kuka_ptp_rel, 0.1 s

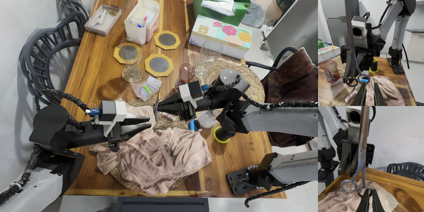R joints 31 88 33 55 -56 -10, 248 -3 210, 7 100 -1, 98 -6 17, 7. L joints -26 77 27 50 67 0, 206 40 224, -5 -100 0, -100 5 0, 14. Camera 69 76 596, 42 -19 -89, -26 -96 9

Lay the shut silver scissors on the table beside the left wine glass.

R: GRIP(0.0)
L: PTP_REL {A1 -0.22, A2 0.66, A3 -0.09, A4 0.81, A5 -0.09, A6 -0.10}
L: GRIP(13.5)
